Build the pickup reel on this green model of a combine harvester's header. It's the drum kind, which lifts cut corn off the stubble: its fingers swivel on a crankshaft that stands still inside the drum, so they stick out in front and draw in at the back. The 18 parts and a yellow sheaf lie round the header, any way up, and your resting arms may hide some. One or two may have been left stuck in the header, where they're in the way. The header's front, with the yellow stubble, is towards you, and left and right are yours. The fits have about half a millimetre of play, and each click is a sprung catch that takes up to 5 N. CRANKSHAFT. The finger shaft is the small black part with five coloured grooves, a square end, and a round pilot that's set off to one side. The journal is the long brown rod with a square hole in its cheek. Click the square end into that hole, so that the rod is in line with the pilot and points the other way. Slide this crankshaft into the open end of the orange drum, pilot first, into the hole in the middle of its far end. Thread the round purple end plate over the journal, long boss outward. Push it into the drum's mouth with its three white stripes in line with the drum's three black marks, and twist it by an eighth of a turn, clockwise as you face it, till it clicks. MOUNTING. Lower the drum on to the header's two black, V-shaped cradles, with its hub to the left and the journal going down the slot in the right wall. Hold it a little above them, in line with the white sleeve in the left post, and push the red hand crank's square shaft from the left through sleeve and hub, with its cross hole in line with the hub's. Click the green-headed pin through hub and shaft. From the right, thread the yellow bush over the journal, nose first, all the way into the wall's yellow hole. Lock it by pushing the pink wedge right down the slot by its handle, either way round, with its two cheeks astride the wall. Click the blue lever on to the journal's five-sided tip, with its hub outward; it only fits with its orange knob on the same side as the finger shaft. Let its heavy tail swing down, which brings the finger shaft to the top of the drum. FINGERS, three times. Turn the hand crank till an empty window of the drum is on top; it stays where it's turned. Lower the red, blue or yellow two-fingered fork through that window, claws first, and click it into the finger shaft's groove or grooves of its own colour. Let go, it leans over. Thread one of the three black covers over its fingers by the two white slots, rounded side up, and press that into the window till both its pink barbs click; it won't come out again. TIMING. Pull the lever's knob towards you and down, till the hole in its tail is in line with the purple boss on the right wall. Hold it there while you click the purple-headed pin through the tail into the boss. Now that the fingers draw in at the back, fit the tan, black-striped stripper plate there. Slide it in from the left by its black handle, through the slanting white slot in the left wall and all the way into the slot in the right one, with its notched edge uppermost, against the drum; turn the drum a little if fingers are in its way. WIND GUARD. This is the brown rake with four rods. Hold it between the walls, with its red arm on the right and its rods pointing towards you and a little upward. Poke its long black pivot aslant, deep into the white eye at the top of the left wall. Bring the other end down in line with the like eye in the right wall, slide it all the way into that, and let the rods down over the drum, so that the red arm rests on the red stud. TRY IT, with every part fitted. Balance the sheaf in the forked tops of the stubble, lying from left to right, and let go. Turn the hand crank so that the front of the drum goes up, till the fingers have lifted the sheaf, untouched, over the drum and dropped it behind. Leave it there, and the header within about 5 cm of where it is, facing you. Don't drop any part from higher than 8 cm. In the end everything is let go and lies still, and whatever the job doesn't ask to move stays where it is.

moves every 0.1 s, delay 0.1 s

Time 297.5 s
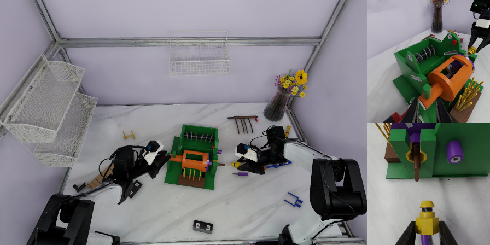C551 R556706355432573511517500599027 L485685356575526561562505422023

R488493489500499506490
R489492491500500505490
R489492492499500505490
R487493491499499505490
